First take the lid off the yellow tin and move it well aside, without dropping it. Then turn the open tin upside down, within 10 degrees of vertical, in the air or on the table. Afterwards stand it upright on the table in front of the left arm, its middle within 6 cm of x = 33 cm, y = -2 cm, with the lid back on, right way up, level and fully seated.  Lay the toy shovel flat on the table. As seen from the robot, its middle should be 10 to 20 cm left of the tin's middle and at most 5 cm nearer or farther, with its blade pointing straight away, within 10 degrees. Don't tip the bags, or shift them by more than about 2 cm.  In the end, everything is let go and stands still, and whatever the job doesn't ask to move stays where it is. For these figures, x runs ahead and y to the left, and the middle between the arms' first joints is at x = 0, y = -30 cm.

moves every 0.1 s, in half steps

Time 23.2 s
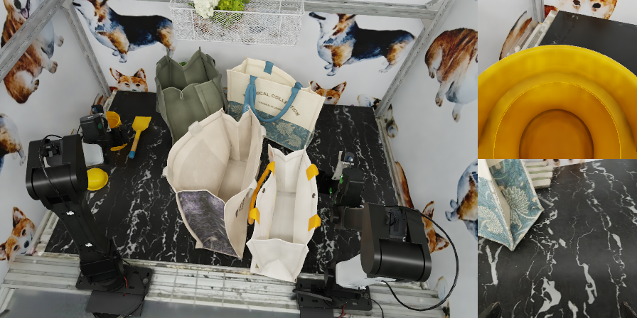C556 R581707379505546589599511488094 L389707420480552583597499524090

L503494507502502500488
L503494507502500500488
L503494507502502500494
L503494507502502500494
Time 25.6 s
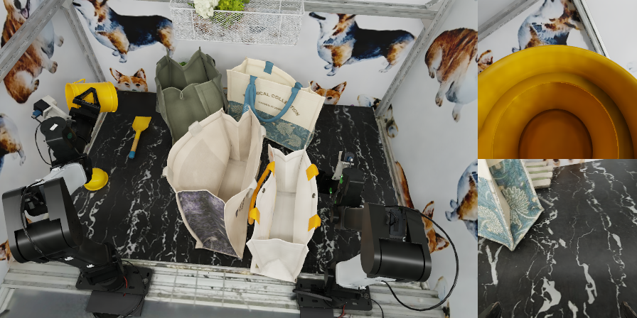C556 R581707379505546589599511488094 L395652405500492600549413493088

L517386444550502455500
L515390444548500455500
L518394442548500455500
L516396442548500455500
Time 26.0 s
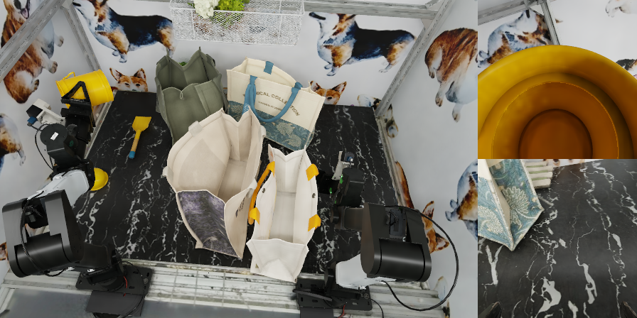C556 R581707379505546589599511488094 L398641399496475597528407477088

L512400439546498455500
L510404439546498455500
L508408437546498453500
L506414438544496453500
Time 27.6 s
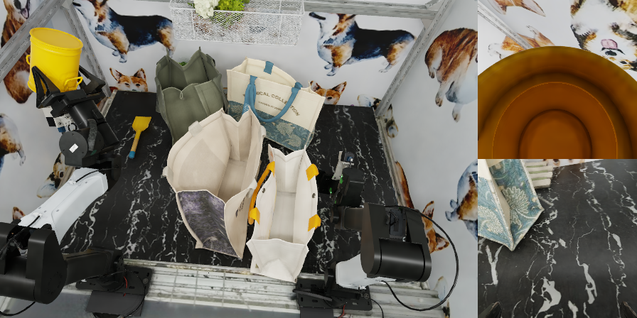C556 R581707379505546589599511488094 L404602377448441561457456421088

L491444468536498451500
L490446472536498451500
L490446474536498453500
L491448478534498455500
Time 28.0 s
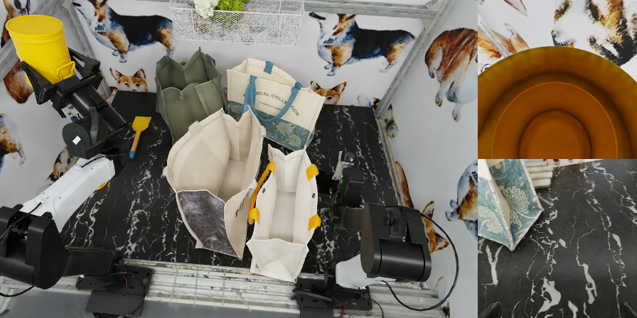C556 R581707379505546589599511488094 L404594374433445550451483415088

L492466485523500469500
L494482487513500482500
L495494491505500493500
L501492496
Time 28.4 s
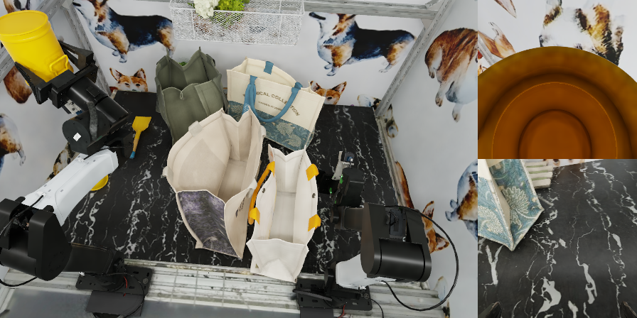C556 R581707379505546589599511488094 L402592372426450545451495413088

L504490501
L506488501
L508488501499504506500
L508486503499504506500
L508486503499504506500
L508486501499504506500
L508486501499504506500
L508486501499504506500
L508486501499504506500
L508486501499504506500
L508486501499504506500
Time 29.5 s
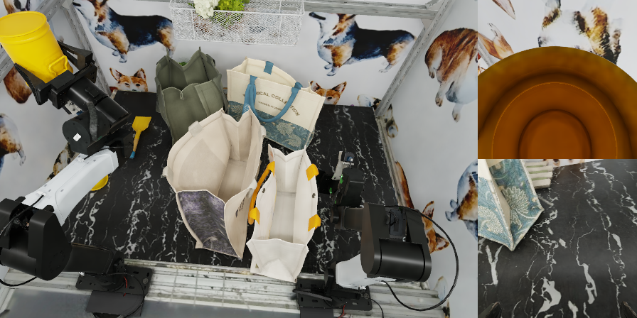C556 R581707379505546589599511488094 L402593372425451544451496413088

L508486501499504506500
L506486499501504506500
L505486497503502505500
L505486495503502505500
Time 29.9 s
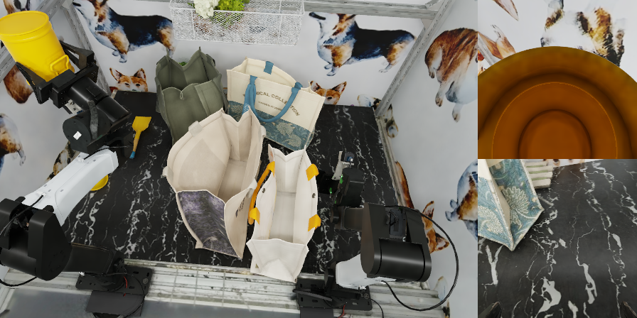C556 R581707379505546589599511488094 L403592373426451545450495413088

L503486492503502505500
L505486495
L505486495
L505486495
L503486494
L503488494
L505502495493504517500
L505516497485504530500
L506534499475506540500
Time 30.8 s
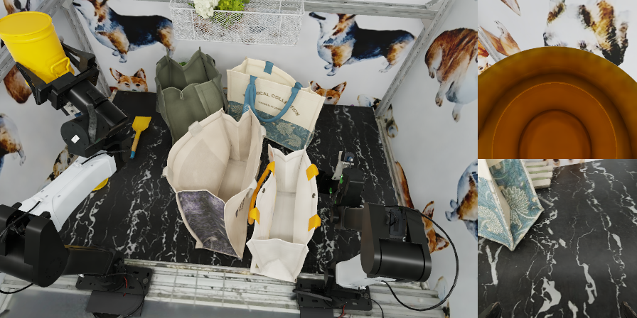C556 R581707379505546589599511488094 L403593372430447548449489415088

L507542505470506546500
L514546512468508549500
L518548515469508552500
L521550518469508552500
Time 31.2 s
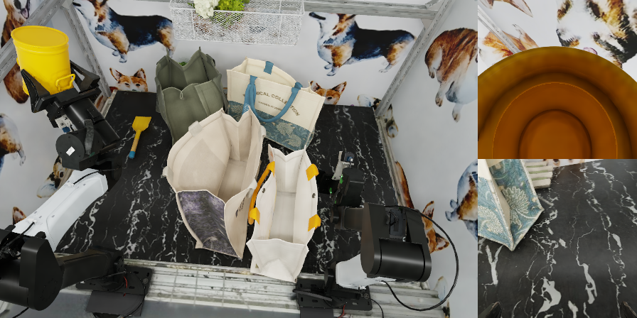C556 R581707379505546589599511488094 L404600372444442559452465419088

L521550518467508551500
L524550514467508553500
L523550510469508554500
L525552510469506554500
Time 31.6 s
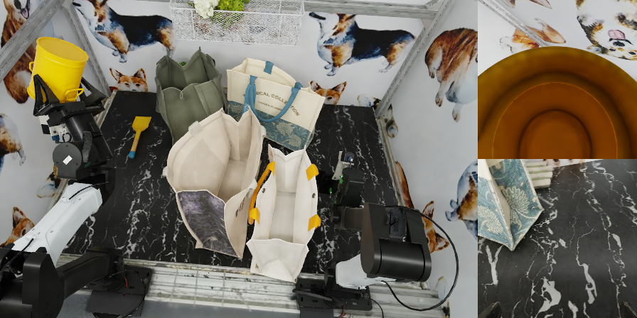C556 R581707379505546589599511488094 L406607373461440570460443428088

L526556512469506554500
L528558513469506554500
L525558510471506554500
L525558508473504554500
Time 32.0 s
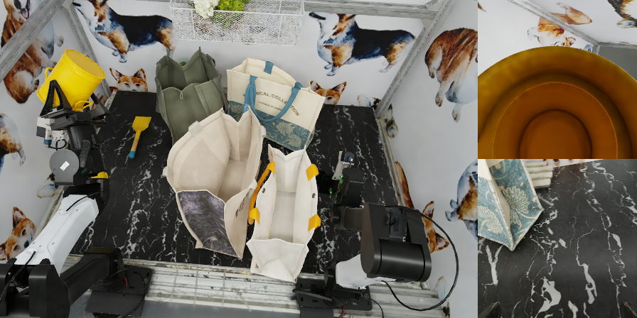C556 R581707379505546589599511488094 L409614375476444579471426439088

L525560508473504554500
L527562508474504557500
L525562506474504557500
L524562504476504557500
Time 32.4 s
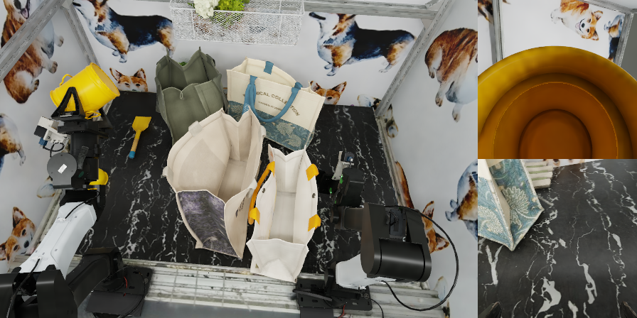C556 R581707379505546589599511488094 L413624377495454588491412453088

L524560502477504555500
L524562504479502555500
L524564504478502557500
L519568505478502557500
